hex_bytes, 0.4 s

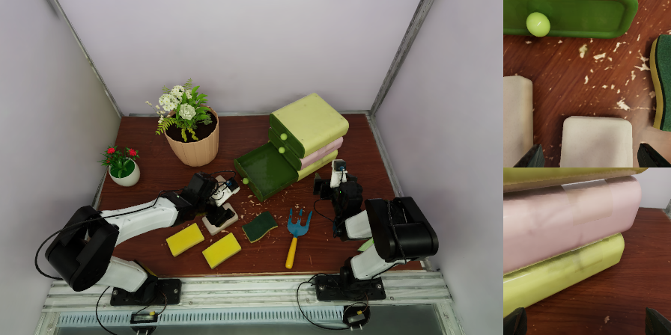R 272 827 519, -2 34 94, 100 -4 3, 89. L -95 850 410, 46 81 37, 60 3 -80, 69. Camera 920, -1 83 56, 100 1 0

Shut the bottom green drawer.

8008008008008008000009947ACA6879592581D7BD
